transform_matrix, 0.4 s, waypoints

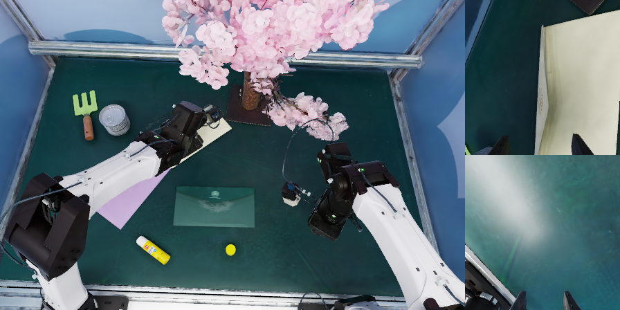R 202 -243 111, -12 6 -99, 84 -52 -13, 31. L 462 98 87, 69 2 -72, -59 -57 -58, 49. Camera 41 -32 843, 42 0 -91, 4 -100 2
right matrix: 0.526 0.842 -0.121 0.202 0.851 -0.522 0.060 -0.243 -0.013 -0.134 -0.991 0.111; gripper: 0.031
left matrix: 0.424 -0.586 0.690 0.462 -0.823 -0.568 0.024 0.098 0.378 -0.578 -0.723 0.087; gripper: 0.049

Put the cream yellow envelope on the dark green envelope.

right matrix: 0.526 0.842 -0.121 0.202 0.851 -0.523 0.060 -0.243 -0.013 -0.134 -0.991 0.111; gripper: 0.030
left matrix: 0.317 -0.624 0.714 0.477 -0.870 -0.491 -0.043 0.085 0.378 -0.608 -0.699 0.077; gripper: 0.050
